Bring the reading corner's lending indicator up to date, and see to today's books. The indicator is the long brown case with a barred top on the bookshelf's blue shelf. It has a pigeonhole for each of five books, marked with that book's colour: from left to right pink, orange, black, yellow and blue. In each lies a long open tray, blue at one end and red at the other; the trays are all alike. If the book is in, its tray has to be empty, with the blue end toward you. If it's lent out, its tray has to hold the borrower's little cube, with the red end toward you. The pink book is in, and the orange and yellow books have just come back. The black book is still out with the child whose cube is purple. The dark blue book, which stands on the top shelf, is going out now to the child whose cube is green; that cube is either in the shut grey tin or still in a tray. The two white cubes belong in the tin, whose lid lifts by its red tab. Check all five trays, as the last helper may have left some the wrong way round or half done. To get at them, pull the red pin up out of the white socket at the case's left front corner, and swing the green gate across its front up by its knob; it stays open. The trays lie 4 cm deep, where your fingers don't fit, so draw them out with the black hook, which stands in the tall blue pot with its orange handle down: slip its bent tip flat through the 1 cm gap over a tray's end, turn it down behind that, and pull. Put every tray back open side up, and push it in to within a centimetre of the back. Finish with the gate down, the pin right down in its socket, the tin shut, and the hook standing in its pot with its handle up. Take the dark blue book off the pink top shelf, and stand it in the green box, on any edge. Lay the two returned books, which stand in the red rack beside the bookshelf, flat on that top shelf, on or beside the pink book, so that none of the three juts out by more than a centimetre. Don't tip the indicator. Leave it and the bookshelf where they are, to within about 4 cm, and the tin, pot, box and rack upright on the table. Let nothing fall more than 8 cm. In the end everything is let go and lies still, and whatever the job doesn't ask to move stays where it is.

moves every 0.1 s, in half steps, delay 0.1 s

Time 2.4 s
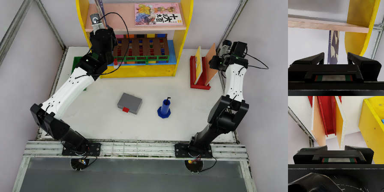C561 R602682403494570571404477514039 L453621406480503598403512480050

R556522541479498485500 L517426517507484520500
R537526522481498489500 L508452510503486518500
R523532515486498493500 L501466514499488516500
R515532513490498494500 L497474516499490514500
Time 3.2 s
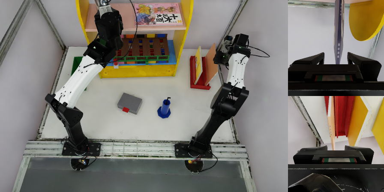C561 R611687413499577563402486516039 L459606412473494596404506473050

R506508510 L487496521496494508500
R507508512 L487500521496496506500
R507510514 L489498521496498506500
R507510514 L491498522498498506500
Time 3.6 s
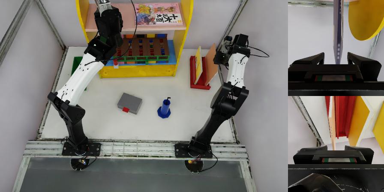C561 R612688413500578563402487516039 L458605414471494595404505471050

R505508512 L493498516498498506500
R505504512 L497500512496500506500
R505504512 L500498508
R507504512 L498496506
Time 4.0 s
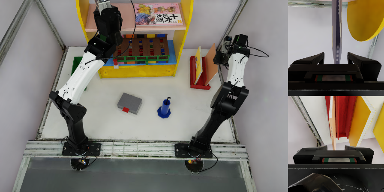C561 R612689413500578563402487516039 L457605416470494595405504470050

R507504512 L498498506
R505504512 L500502508
R505502512 L500500506
R504502510 L500502508
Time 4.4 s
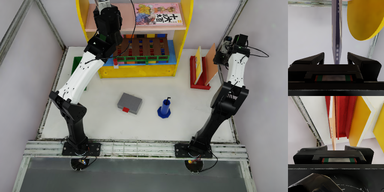C561 R612689413500578563402487516039 L457604416470494595405504470050

R506502510 L498502508
R504504510 L500502508
R504504510 L500502508
R504504510 L500502508
R506504510 L500502508
R504502510 L500502508
R504502510 L500502506
R502500510
R502500508
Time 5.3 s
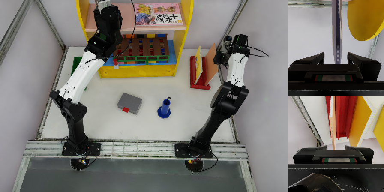C561 R612689413500578563402487516039 L457605417470494595405503470050

R502502508
R504502508
R504502508
R504502508
R502502508
R502502506
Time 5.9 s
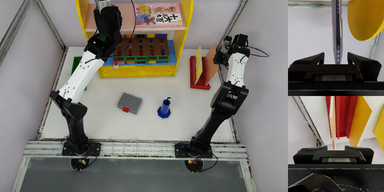C561 R612689414500578563402487516039 L457605417470494595404502470050

R502502506
R502500504
R502500504
R502500504
R502500504
R502502504
R502502504
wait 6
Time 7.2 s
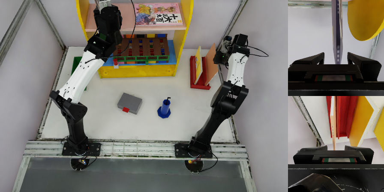C561 R612689414500578563402488515039 L457605417470494595404502470050

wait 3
R499516514 L493498518
R499532526 L486496539
R502546536 L482498551
R498554540498500498500 L485506555
R496546536 L494510544496504502500
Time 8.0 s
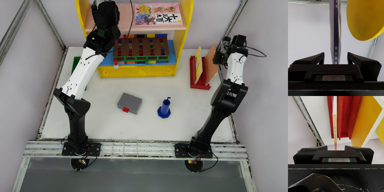C561 R613694418500578562402488515039 L453603423468492594405504468050

R493536532 L500510534496506502500
R495516522 L503510522496506502500
R497504512 L503508516496506502500
R496498506502502502461 L503506512
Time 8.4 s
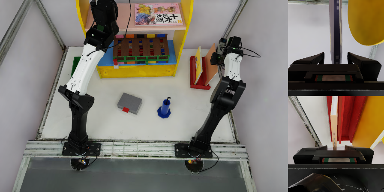C561 R613700422500579562402489514039 L452603428469493595405503469050

R494498504502502502461 L502506510
R494498502502502502483 L504508508
R498500502500502500495 L506510506
R498498502500502500495 L506510504496502502460
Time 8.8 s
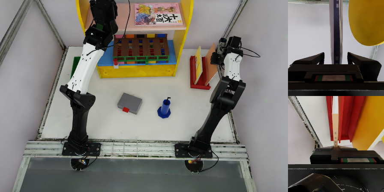C561 R613700423500578562402489514005 L452603429470492595405503470050

R498498502500502500495 L504508504496502502460
L504508502498502500469
L504508502498502500485
L506508502498502500486
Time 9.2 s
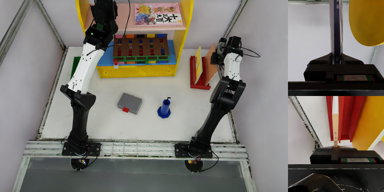C561 R613700423500578562402489514005 L452603430470493595405503470014

L504508502496502500486
L503482486504502504490
L503454472510502506490
L503450468512502505490
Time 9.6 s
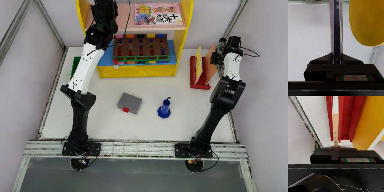C561 R613700423501578562402489515005 L452603430470492595405502470014

L502430446518500505490
L497410426524500503490
L495408424526500501490
R498470494504500500495 L488406414526500497490
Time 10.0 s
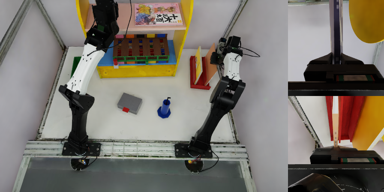C561 R613700423501578562402489515005 L454602428471491595404496471014

R500440490506500500495 L482412411526500493490
R499428488508500500495 L480422415524498491490
R499406486512500499495 L480428411522498489490
R497398480512500499495 L482432409522498489490
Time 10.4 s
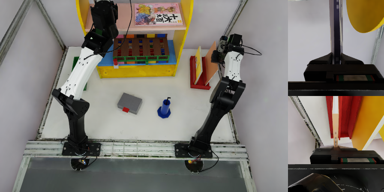C561 R613696423501578563402489515005 L454598421472488595404494471014

R495384474512500499495 L484440407520500489490
R495396476514500499495 L482442419520500489490
R495394468516498497495 L480442413519498487490
R496394458516498495495 L480444403517498487490
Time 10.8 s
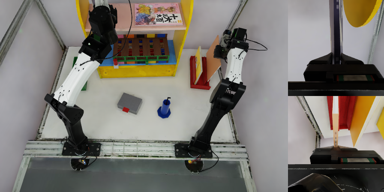C561 R613686423502576565402490515005 L454597413472487595404494471014

R500380452518496495495 L481450391516498489490
R500388462518496493495 L480450407516500489490
R502386452524494489495 L470452403516498489490
R501394440523492485495 L467460399514496489490
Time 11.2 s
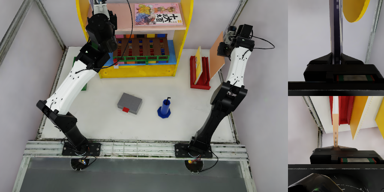C561 R613675418504573569402491516005 L455595401473485595404495472014

R505394430525490483495 L465472390510496492490
R506412450523492485495 L472470411512498491490
R502418452525488481495 L450482424508494492490
R494422452527486477495 L435498433504492494490
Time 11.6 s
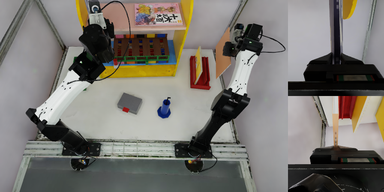C561 R615663409508567574401496515005 L453595389473485595404495472014

R492424448527484475495 L431516435498492498490
R484408449531482471495 L422524448496492500490
R478400453537480468495 L416530464494492500490
R468406455534478466495 L413542478492492502490
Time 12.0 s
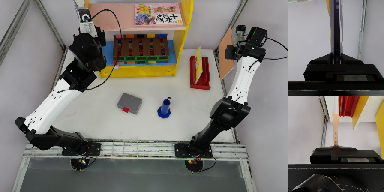C561 R614658402510563577401502511005 L446598383470487594405492469014

R477426469529482475495 L447530484
R473430473527482473495 L460536494496506498490
R467434474527480473495 L460540502498508496490
R456434466529480469495 L446554506496508498490
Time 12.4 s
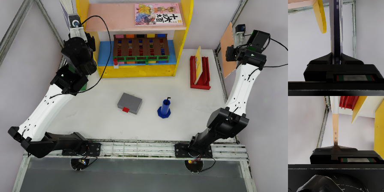C561 R610649395511553584401514504005 L434606383464492593408486463014

R465436472527482475495 L462532498500508496490
R459428474529480473495 L470526499504510494490
R455428474531480471495 L470528505508512492490
R447434470528478467495 L457542512508510492490
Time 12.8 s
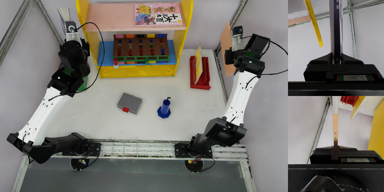C561 R606644391511547588402522500005 L427615385464498593409482464014

R455442476525482473495 L468520505510508492490
R459436476527482473495 L478510509516512489490
R457438474529482471495 L479506513519514487490
R446440468528480467495 L467520520519512487490
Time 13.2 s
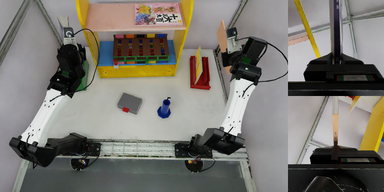C561 R599639386507539592406533493005 L419627390465504594408479467014

R457444474525484473495 L478504511520510489490
R459436474527484471495 L484498511522514489490
R459438474529486471495 L485496517526516489490
R449440470528482467495 L471508523526514489490
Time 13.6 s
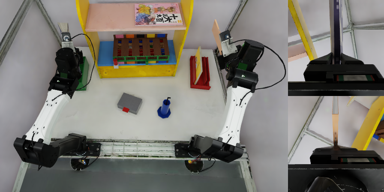C561 R592635383503533594410542488005 L414637394467508594407479469014

R461448474525486473495 L481494513524510491490
R463442472527488473495 L487492517526514491490
R459442472527488471495 L487494523530518489490
R446444468529484469495 L473510529528520489490
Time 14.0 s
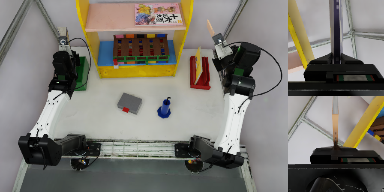C561 R584630379498526596417553484005 L407646398471510595405483473014

R463448474525488475495 L483500523526516491490
R463446472527488473495 L491496522530522491490
R457444472529488471495 L491490524536528488490
R446442468529486469495 L483492525537528486490
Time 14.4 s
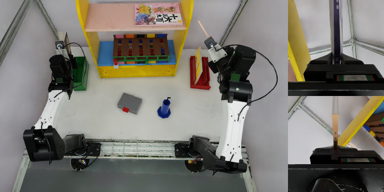C561 R577626376493522597423561481005 L401656402475512596404487476014

R440436463532484466495 L481504525535528486490
R442432461534484464495 L493508522537532486490
R454436466533488468495 L505492516540530490490
R457438470533490470495 L512480507538524494490
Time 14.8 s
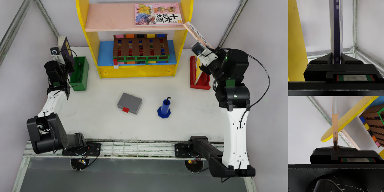C561 R564620371482515597437574476005 L393670407485511598401498486014

R461440472533492472495 L518464501538518500490
R463438472531490475495 L518454499536514502490
R483442477529496483495 L512450497532510505490
R491442478529498485495 L508450496528506503490
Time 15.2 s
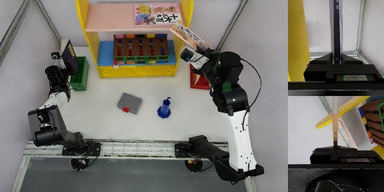C561 R555618369474512596450583476005 L393676408493507600400503493014

R491440478529498487495 L508448494526504503490
R485438477530496489495 L508452492524504503490
R489438476528496493495 L508458492522504503490
R493438478528498495495 L506462492522504503490
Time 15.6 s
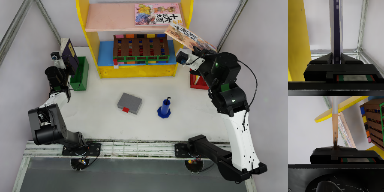C561 R551616368472512595456587476005 L393675408494504600400503494014

R495440480526498495495 L506462494520502503490
R493444482526498495495 L506460494520502503490
R493446482526498495495 L506458492520502503490
R497450484524500497495 L506458492520502503490
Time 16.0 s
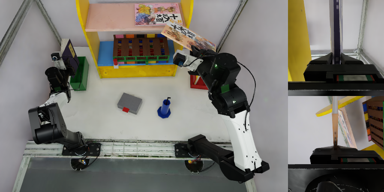C561 R548614366469509595461590479005 L393676408495503600400503495014

R503452488522500501495 L508460492520502503490
R508454490520502503495 L506460492520502503490
R510454490520502503495 L506460492518502503490
R510454490520502503495 L506458492518502503490
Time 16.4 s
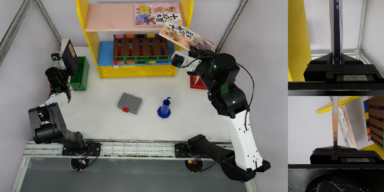C561 R547613366468509594464591479005 L393676408495503600400503495014

R510454490520502503495 L506456492518502503490
R510454490520502505495 L506458492518502503490
R510454490520502505495 L506458492518502503490
R510454490520502505495 L506458492518502503490
R510456490518502505495 L506458492518502503490
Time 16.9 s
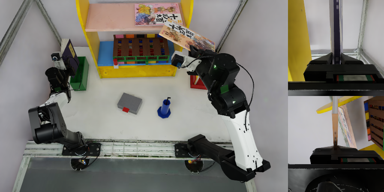C561 R547613366468508594464591480005 L393676408495503600400503495014

R510456490518502505495 L506456492520502503490
R510456490518502505495 L506458492518502503490
R509456488518502505495 L504462494516500503490
R509456488518502505495 L504464494514500503490
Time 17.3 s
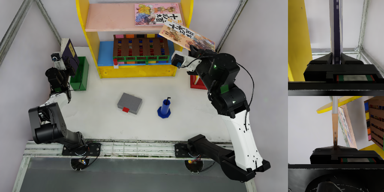C561 R547613366468508594464591480005 L394675408495501600400503495014

R509458488518502505495 L504466494514500503490
R509458488518502505495 L504466494512500501490
R510458490518502505495 L504468494512500501490
R509458488518502505495 L504468494512500501490
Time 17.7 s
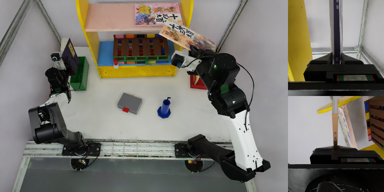C561 R547613366468508594464591480005 L394675408496500600400503496014

R507458488518502505495 L504468494512500503490
R507458488518502505495 L504468494512500503490
R507458488518502505495 L504468494512500503490
R508458490518500505495 L504468494512500503490
R508458490518500505495 L504468494512500503490
R508458490518500505495 L504470494512500503490
